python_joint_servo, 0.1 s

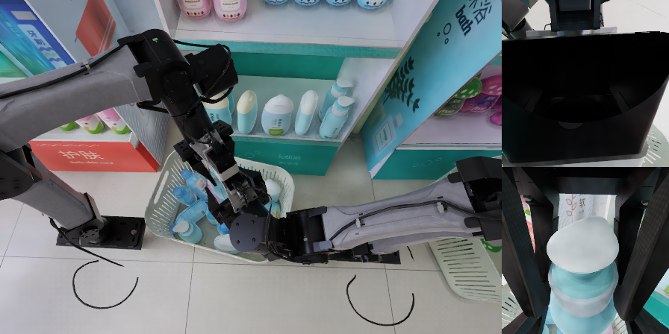R joints 96 72 29 14 53 21, 96 3 363, 74 61 -30, 64 -76 3, 74. L joints -55 97 91 -81 41 87, 92 3 412, -51 -40 -76, -61 79 -1, 39. Camera -99 -64 905, 39 2 -92, 5 -100 0
right.servo_j([1.678, 1.250, 0.505, 0.251, 0.928, 0.374])
right.gripper.move(0.074)
left.servo_j([-0.963, 1.693, 1.587, -1.411, 0.715, 1.518])
left.gripper.move(0.039)

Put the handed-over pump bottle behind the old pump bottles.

right.servo_j([1.642, 1.277, 0.535, 0.243, 0.887, 0.354])
right.gripper.move(0.075)
left.gripper.move(0.000)
